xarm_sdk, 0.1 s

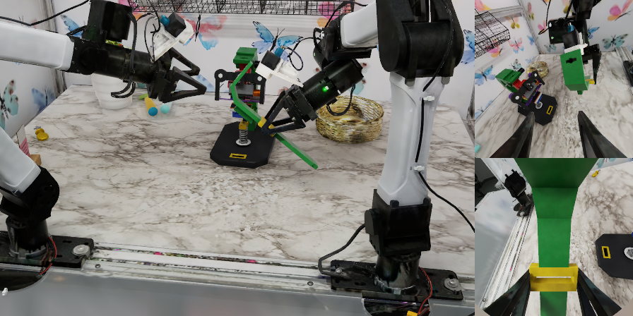R 244 -78 158, -20 79 -58, 97 7 -25, 60. L 268 63 235, 41 -85 -32, -91 -35 -23, 58. Camera -722 -154 617, 87 12 -48, 14 -99 0
right.set_servo_cartesian([243.9, -77.8, 158.1, -157.1, -50.9, 75.9])
right.set_gripper_position(549)
left.set_servo_cartesian([267.8, 63.1, 235.4, -144.7, -66.8, -101.8])
left.set_gripper_position(528)

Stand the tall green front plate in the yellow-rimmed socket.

right.set_servo_cartesian([242.8, -74.2, 157.8, -152.9, -51.9, 72.6])
right.set_gripper_position(449)
left.set_servo_cartesian([251.2, 52.3, 213.4, -180.6, -74.2, -75.9])
left.set_gripper_position(534)
